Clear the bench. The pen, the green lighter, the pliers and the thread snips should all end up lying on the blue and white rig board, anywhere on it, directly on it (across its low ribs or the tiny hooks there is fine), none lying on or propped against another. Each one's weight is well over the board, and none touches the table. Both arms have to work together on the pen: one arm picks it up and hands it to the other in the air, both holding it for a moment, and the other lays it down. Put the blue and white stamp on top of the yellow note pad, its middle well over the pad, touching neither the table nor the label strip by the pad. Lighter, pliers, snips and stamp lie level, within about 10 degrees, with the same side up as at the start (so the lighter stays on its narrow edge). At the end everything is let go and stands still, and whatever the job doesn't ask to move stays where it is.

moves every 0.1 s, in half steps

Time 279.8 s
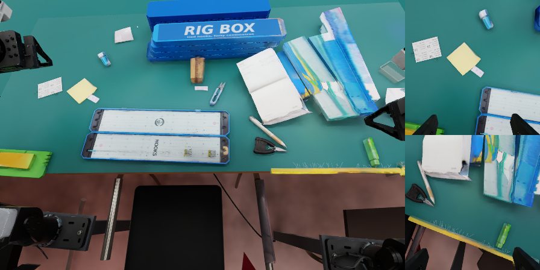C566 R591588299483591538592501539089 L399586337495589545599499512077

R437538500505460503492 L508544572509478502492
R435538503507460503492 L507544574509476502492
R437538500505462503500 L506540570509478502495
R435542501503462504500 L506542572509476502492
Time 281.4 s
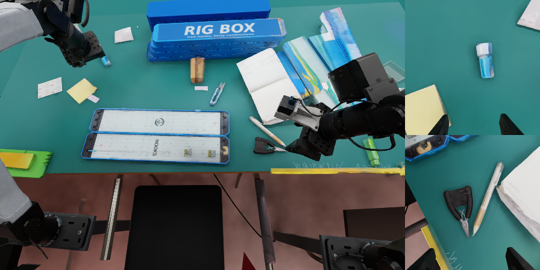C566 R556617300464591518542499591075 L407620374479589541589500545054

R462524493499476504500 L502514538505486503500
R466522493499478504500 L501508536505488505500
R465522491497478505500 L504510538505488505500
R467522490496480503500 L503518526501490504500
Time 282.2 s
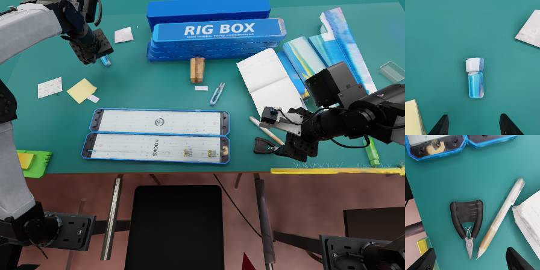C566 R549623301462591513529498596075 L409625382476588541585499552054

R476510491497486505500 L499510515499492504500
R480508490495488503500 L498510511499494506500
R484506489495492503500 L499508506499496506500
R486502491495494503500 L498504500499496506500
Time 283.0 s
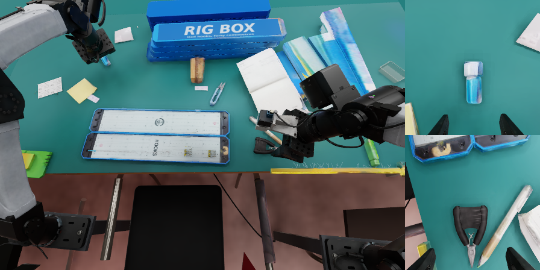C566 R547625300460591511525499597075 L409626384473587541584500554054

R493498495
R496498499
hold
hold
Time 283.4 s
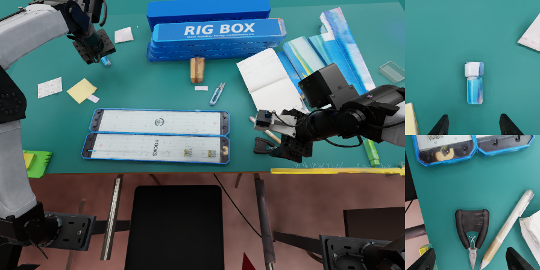C566 R546624300459591510524500597075 L409626384472587541584501555054

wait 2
R490522500 L496520509
R480542502500498500500 L493538516500498498500
R480544504 L491540518
R483544506 L492540520
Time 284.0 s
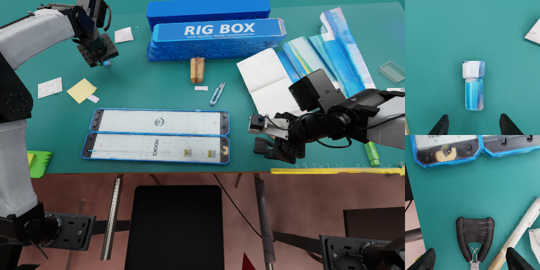C566 R543629300459591508521501598075 L409632384471588538584503555054

R487540505 L492528522
R486540503 L491518526507498496500
R490538502 L489514527507498496500
R494532501 L486512523505498497500
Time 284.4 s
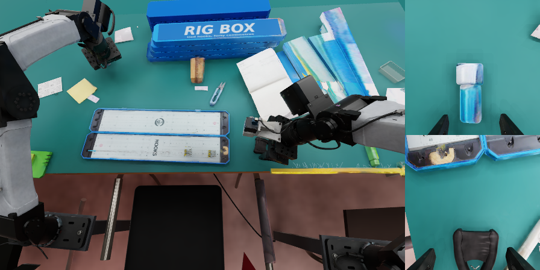C566 R541633301459591508520500598075 L409636386471588538583503555054

R498524500 L487508519505498497500
R498524500 L487508517
R500526500 L487510517
R500530498497504496500 L487512519
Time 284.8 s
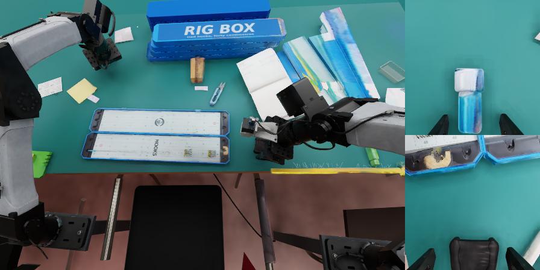C566 R539635301458590509520500598075 L408638387471588539583503556054

R501528496497504496500 L487514517
R503522495497506496500 L489510515
R506514499500506498500 L489510508
R508514498500506498500 L489510506
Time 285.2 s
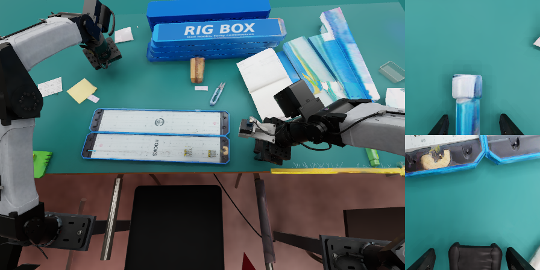C566 R538637301458590508520500598075 L408638389471587540583502556054

R507514496499506496500 L489510506
R509514496499506496500 L489510506
R509514494499506496500 L489510506
R509514494 L491510504
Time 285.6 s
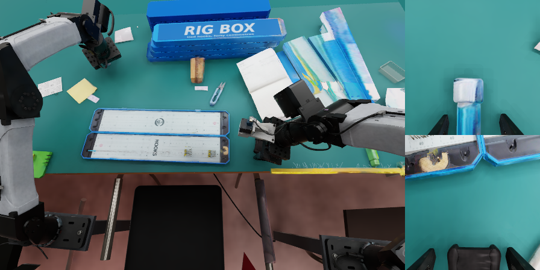C566 R538637302457590509521500598075 L407638389471587541583501556054

R511514494 L496510501
R513514493499502494500 L500510498
R513514493499502494500 L501510496
R513514493499502494500 L503510495
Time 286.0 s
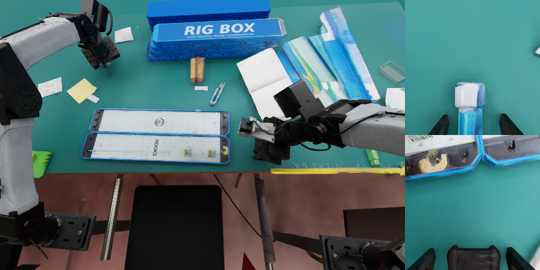C566 R538637302457590509522501598075 L406638390472587541583500556054

R513514493499502494500 L503510495
R513514493499502494500 L503510495
R513514493499502494500 L503510495
R513514493499502494500 L501510496
R513514493499502494500 L501510496
R513506493499502494460 L501504496498500500460
R513500493499502494460 L501498496498500500460
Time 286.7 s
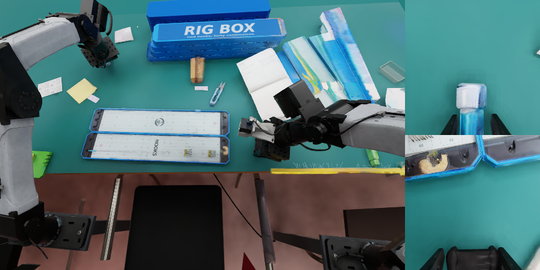C566 R538637302457590509522501598057 L406638390471586541583501556036

R513500495498502492472 L503496495498500500472
R513498495499500494478 L507496494498502498484
R513498495499500494478 L505496495498502498484
R513500493499500494478 L505498495498502498484
R519450492499502494490 L510450490
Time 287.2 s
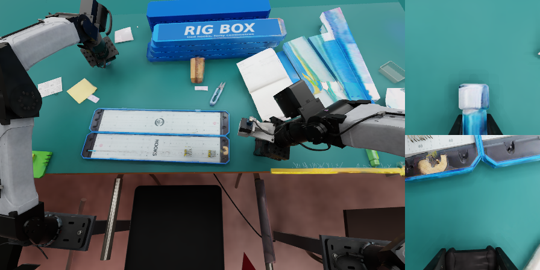C566 R538637302457590510522500598051 L405638390471586541583501556025

R525402491499502494490 L515400483
R521404494 L513402483
R509422506 L509412492
R507464503 L503430495507498503490
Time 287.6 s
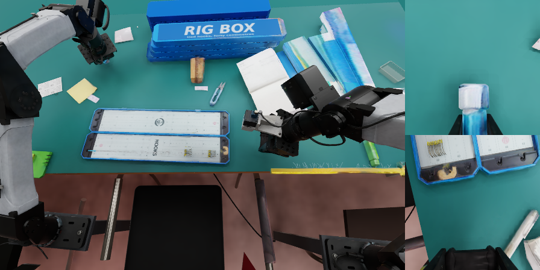C566 R539626301458591509522500597051 L406634387473589536583503555025

R509490496 L504432499509498502490
R476488503502496500490 L503430505513498504490
R443486509504494501490 L504428509513498504490
R427486513504494501490 L502430512515498503490
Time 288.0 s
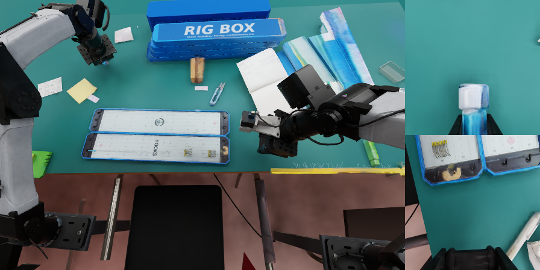C566 R536625300460591507520501598051 L407633386473590535583504555025

R414492509502494502490 L502434512515498503490
R414496509502496502490 L500450508511498502490
R422494510502498502490 L499476504506498501490
R418494510502498502490 L483502475
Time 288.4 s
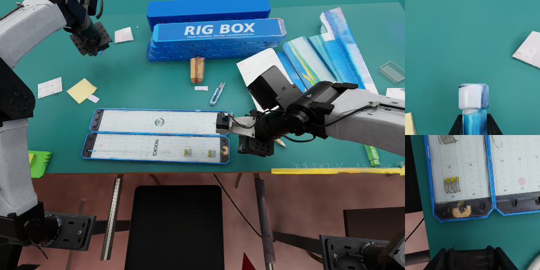C566 R523625300459591506514500599051 L407624388472587541583500556025

R418492510500498502490 L470518443
R418492510500498502490 L463516430
R418494506500498502490 L461500440504502499490
R417496504500498500490 L457494449510504498490
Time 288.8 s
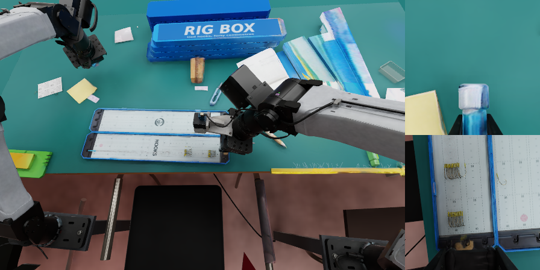C566 R511625301459591505511500599051 L404625376471588537583503556025

R421496504500498500490 L455502450508504498490
R419498504500496500490 L456510446506504499490
R419500504500496500490 L460514445505506497490
R422502506 L464518444504506497490
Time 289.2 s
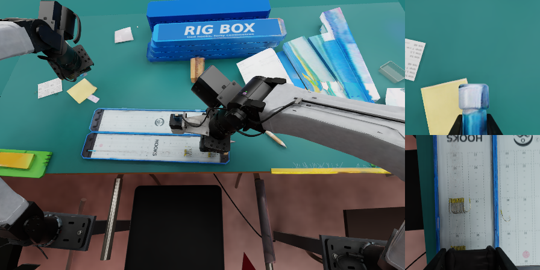C566 R496625302458591503506500600051 L396624363470587539582503557025

R431516502500498500490 L468532453503506495490
R443526501 L473542469503506495490
R453532501 L479552476503506495490
R460528504 L484550481501506496490
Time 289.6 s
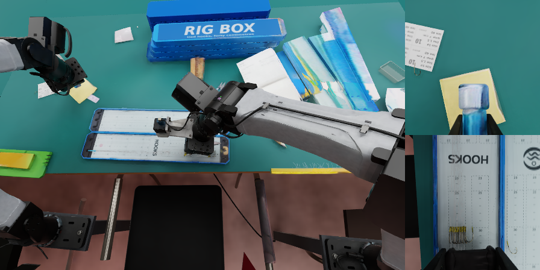C566 R488629301459591501505501600051 L391628356470587539582503556025

R468516504 L490538490501506496490
R475504507 L494520501503506495490
R481496508 L497514505503506495490
R485496507 L498514500503504495490
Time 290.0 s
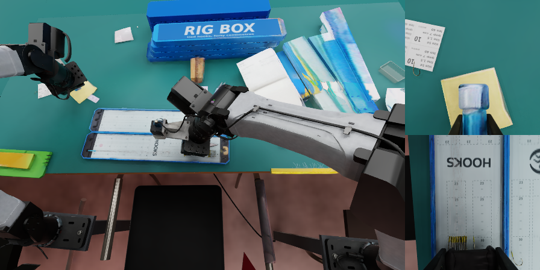C566 R486631301460592501505501600051 L390630355471587540583502556025

R487498507 L499518496
R489498504 L499520494
R489498504 L499518496
R493508504 L499528496
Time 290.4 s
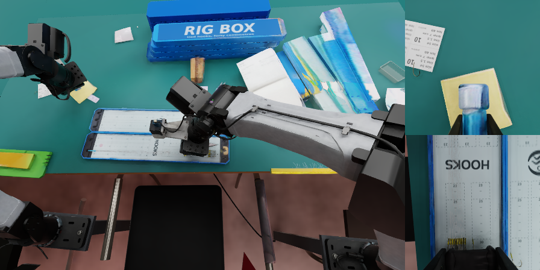C566 R485631301460592502506501600051 L390630355471586541583501556025

R493514504 L499534496
R496520503 L499536496
R498520500 L500534498
R502524500 L498538498
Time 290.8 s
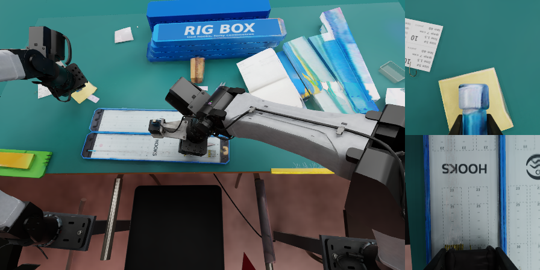C566 R484632302458591503506500600051 L390631355472586542583500555025

R504528497 L497542496496504499490
R505532495 L497548496494504499490
R507528494 L499546494494504499490
R507522494 L498544492492502500490
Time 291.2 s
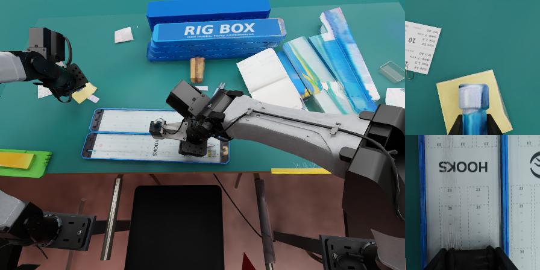C566 R484634302458591503506500600051 L390632356472585544584499555025

R505516497 L498546490491502498490
R505514497 L498544490489502498490
R507514494 L498544490489502498490
R507512494 L498544490489502498490
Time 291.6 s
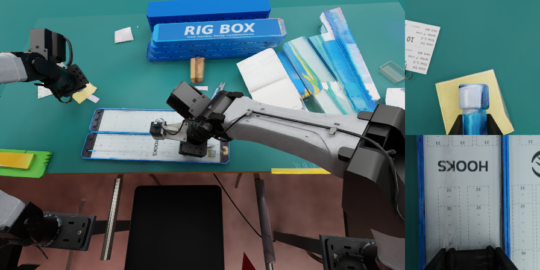C566 R484635302458591503506500600051 L390632356472585544584499555025

R505510495 L498538490492502500490
R507508496 L499524494
R507508494 L500508498
R507508494
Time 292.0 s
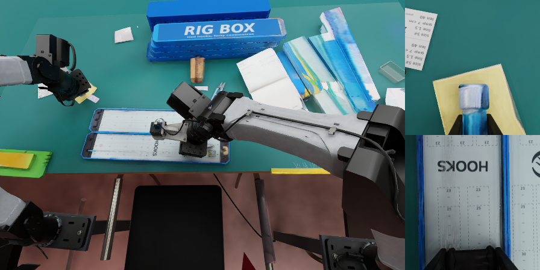C566 R484635302458591503506499600051 L390637355473587541584501554024

R507508494
R507508496
R507508494
R507508494
R507506496
R507508494
R507506496
R507506494
R503502495498500498514 L500500502500500498517
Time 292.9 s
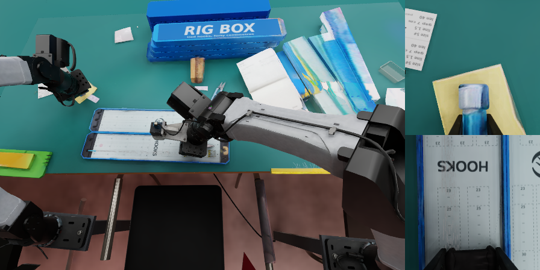C566 R484635302458591503506499600052 L390637355473587541584501554025

R501498494500500500512 L500498500500500498517
R501496494500500500510 L502496502500500498514
R504496497 L508496500
R504478497 L508478500
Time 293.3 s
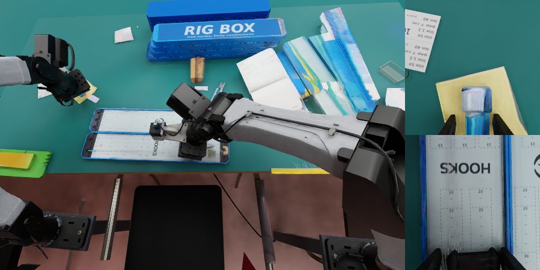C566 R483635302457590503506500600062 L389637355472587541584501555040

R504460497 L508462500
R512428498 L513430493
R516398499 L518402486
R512400500 L519382484
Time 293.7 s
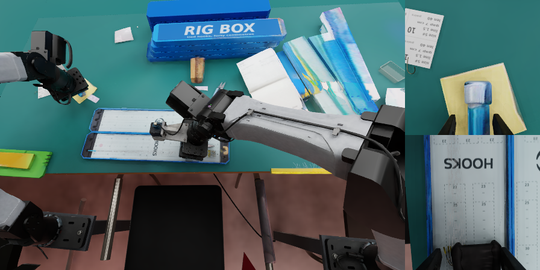C566 R485633301460592501506501600062 L389633354473588539584502555040

R505408505505500505500 L517376484
R501430506506500507500 L516406487
R503448505505500505500 L513440485
R532452508505510503500 L509464486
